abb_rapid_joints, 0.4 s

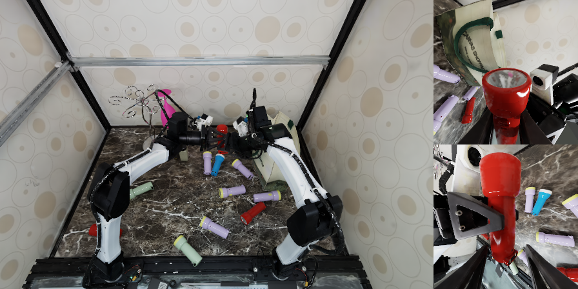R joints 16 94 97 -60 -33 28, 355 -105 276, 29 66 -70, 9 -74 -66, 62. L joints -32 118 95 11 57 -71, 407 -95 277, 4 -99 -12, -15 -12 98, 35. Camera -120 -59 878, 64 -2 -77, -1 -100 1
T_ROB_R: MoveAbsJ [16.3,93.9,97.4,-60.1,-32.9,27.7], vmax, fine, tool0;
T_ROB_R: g_MoveTo 62.1;
T_ROB_L: MoveAbsJ [-31.6,117.8,95.1,11.4,57.1,-71.4], vmax, fine, tool0;
T_ROB_L: g_MoveTo 34.8;

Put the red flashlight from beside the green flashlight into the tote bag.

T_ROB_R: MoveAbsJ [17.6,94.6,95.2,-55.2,-32.9,29.3], vmax, fine, tool0;
T_ROB_L: g_MoveTo 20.0;
